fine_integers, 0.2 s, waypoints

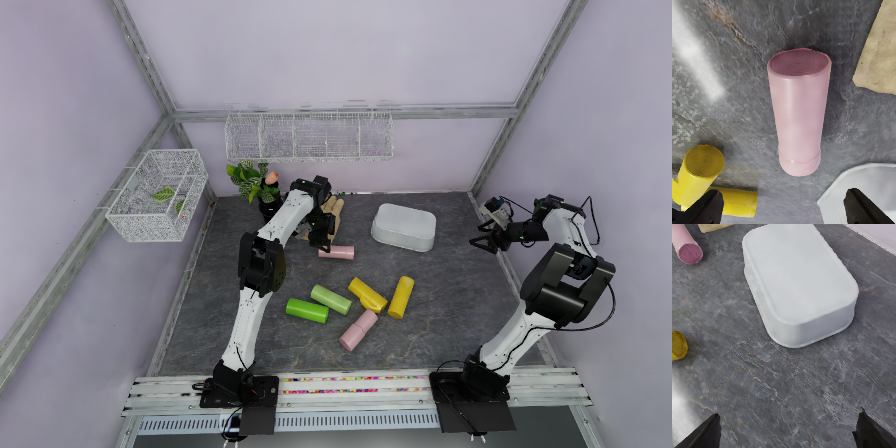R 390 -401 179, 44 60 -67, 76 -64 -8, 71. L 425 65 105, -6 -32 -95, 98 -17 -1, 71. Camera -118 53 870, 63 -1 -78, -2 -100 0
38967,-40147,17916,-23301,-10385,-9830,7096,42483,6548,10491,22302,18724,-3730,7098

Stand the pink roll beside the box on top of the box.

39781,-40845,18918,-23183,-10654,-10582,7163,43546,6599,8224,21831,19352,-3430,7146
